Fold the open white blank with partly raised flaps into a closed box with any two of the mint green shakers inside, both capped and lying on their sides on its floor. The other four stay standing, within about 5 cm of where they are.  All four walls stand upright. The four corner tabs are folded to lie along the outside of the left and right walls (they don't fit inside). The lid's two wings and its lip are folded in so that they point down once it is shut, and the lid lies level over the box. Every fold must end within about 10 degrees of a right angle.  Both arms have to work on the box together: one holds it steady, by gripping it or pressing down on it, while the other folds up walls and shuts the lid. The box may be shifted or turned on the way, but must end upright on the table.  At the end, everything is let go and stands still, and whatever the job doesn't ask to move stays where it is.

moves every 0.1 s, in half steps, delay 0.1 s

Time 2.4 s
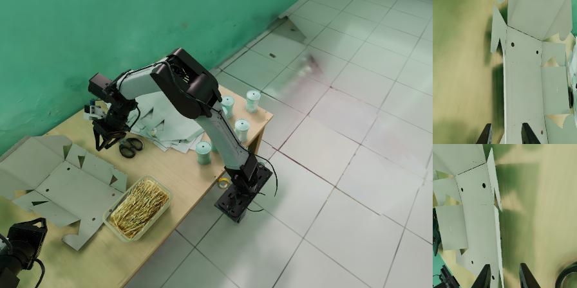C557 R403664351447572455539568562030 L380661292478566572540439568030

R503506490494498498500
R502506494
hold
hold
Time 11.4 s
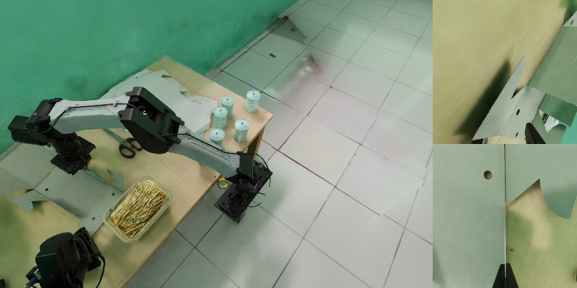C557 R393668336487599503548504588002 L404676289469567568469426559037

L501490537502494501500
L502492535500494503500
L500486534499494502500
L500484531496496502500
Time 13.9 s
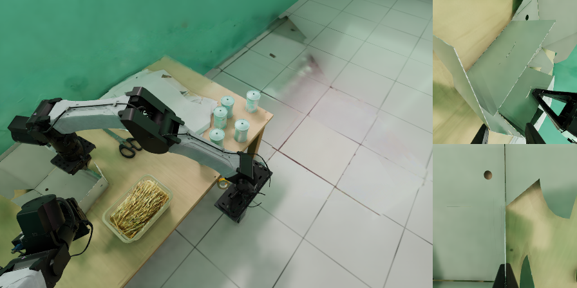C557 R393668336487599503548504588002 L397662305468566568468425558037

hold
hold
L504492485
L510482472504502501500
R499500502500502503499 L516468453500502500500
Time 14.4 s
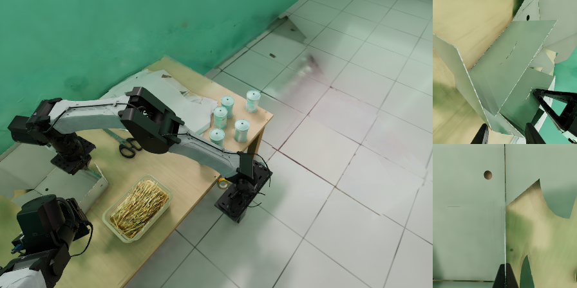C557 R393668336487599503548504588002 L397661304468565568468424557037

R497498500 L518462437493504499500
R506498502500508503499 L516446440484508500500
R515496504500514503499 L512436448476514501500
R532496506500522503499 L499430489473532514512
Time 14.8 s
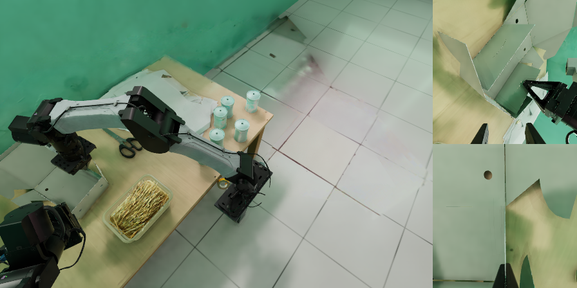C557 R394668336485599503550505586002 L398647298468566569472424559040

R545496506500528503499 L490436518471550525512
R559496507500532500499 L477472543467568537507
R562494510502534501499 L469500560463582545500
R563494508503534500499 L461518566464588546500
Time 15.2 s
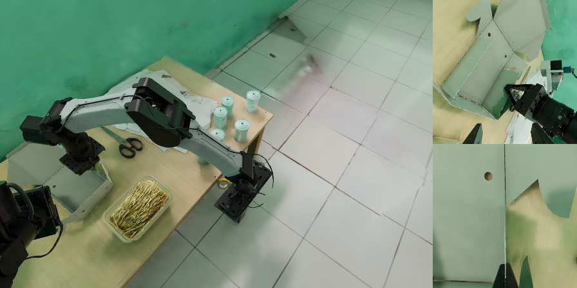C557 R401668335485599503559507580002 L392639305474569567498430572049

R566494508503532500499 L455516569472592547500
R563494506503528497499 L451514566479592545500
R563496503503526497499 L445516563484590544500
R551496501504518495499 L443522556488588542500
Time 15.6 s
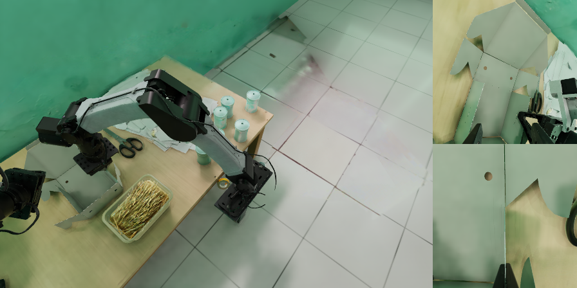C557 R411668335485599505569507572002 L378642317485575565546447571049

R543498502504512495499 L441528552492588540500
R529496503505508494499 L437532544498582537500
R523498504505506494499 L436536540500576534500
R519496503505504494519 L449544536501560524500
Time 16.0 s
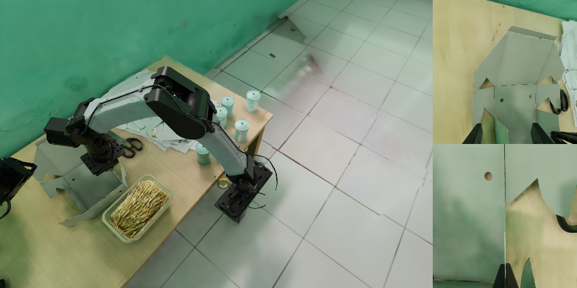C557 R413668335485599505571507570002 L365647324494575565573459555049

R517494501505504494519 L463552535498546514500
R514478499504504498513 L490546528499530504500
R507458498505502507500 L505538522497516497500
R503434503503500518500 L511520512499510494500
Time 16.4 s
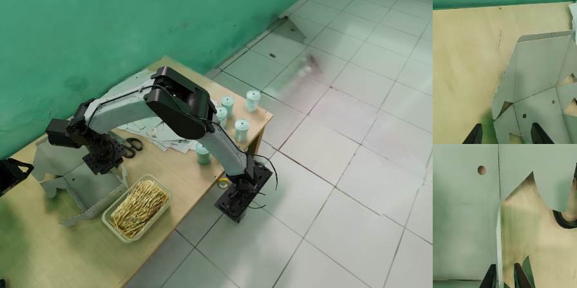C557 R415669335488599505572505569019 L359656328499577564583465543049

R500412510503500528500 L511504512503506497500
R498414553498504537540 L514500509504506495500
R494428591494508542540 L512500507504504495500
R505454634494512542531 L512500507504504495500
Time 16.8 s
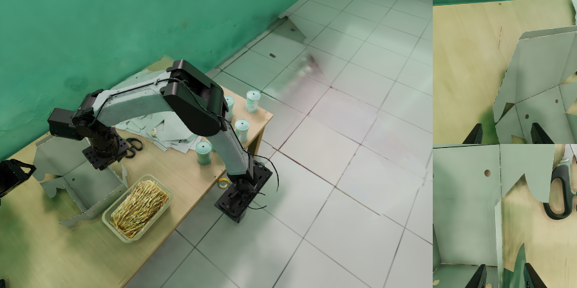C557 R417660340476597504573515567058 L359656328500577563583465543049

R513468651497514541511 L512502507504504495500
R524468647501510543506 L511502506
R527460642506508546500 L508502506
R538452638512506549500 L505504504
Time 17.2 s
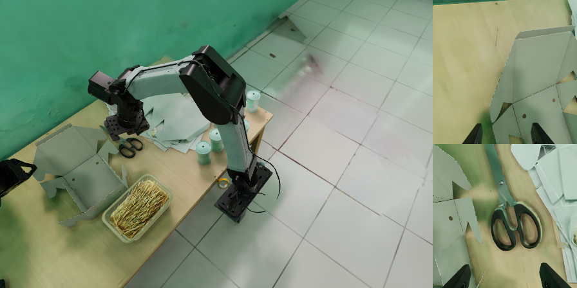C557 R426661366464593505579528555069 L360656329502576564583463541049

R547448638517506548500 L502504501
R559444632523506548500 L500504500
R566442627529506547500 L500506500
R579442618534506544500 L501506498
